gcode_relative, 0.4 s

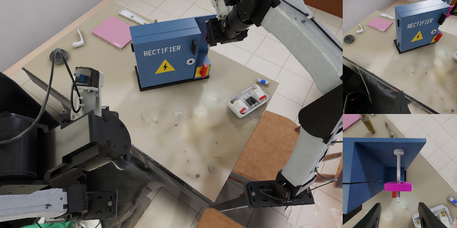R 441 -131 239, 52 10 -85, 20 -98 1, 54. L 161 173 301, 80 -14 -58, -17 -99 0, 0. Camera -60 53 693, 46 -5 -88, -6 -100 2

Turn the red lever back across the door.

T1 G91 G1 X-0.1 Y-0.1 Z-1.2 A0.1 B0.1 C0.1 S54.3
